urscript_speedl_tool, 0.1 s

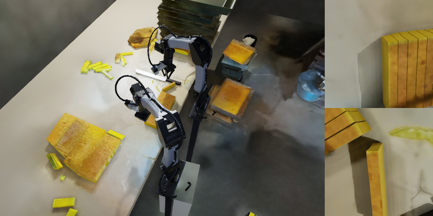R 29 1069 1081, -6 97 -22, -55 15 82, 36. L -92 1042 737, -1 98 22, 46 -19 87, 0. Camera 1187, 0 79 61, 100 0 0

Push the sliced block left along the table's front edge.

speedl(in_tool([-0.008, 0.003, 0.007, 0.03, -0.02, -0.03]), a=5) # right
rq_move(157) # right
speedl(in_tool([-0.005, 0.009, 0.012, -0.03, -0.03, 0.03]), a=5) # left
rq_move(255) # left
